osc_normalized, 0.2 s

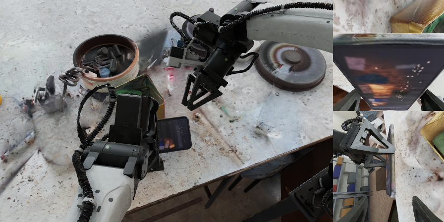R 324 -58 171, -26 84 -48, 63 -23 -74, 66. L 305 57 131, 39 -42 -82, 79 -30 53, 83. Camera 70 149 662, 45 -26 -85, -49 -87 0

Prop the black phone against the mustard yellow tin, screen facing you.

[-0.029, 0.102, -0.053, 0.007, 0.002, 0.010, -0.41, 0.006, -0.004, 0.003, 0.000, -0.014, 0.002, 0.13]
